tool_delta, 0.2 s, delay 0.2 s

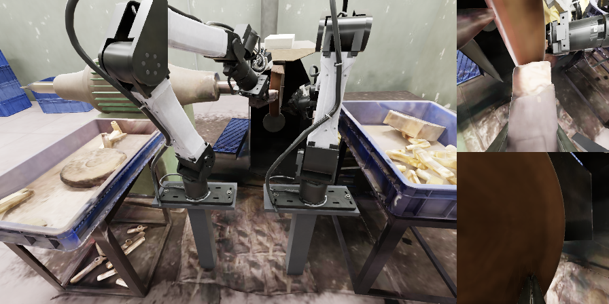R 204 327 828, -64 35 69, 56 82 10, 0. L 95 238 700, 48 72 50, 73 -1 -68, 40. Camera 762, -3 54 84, 100 6 0

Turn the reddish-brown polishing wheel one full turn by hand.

R517482543507499469500 L510501497500505501460
